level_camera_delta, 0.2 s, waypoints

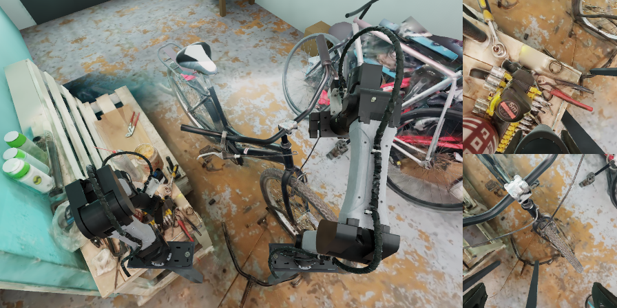R 256 548 417, 1 89 47, 100 0 -3, 93. L -310 897 345, 25 92 30, 89 -9 -45, 35. Camera 1111, -2 85 53, 100 3 0

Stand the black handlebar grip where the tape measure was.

R500500500 L518495550522506497465
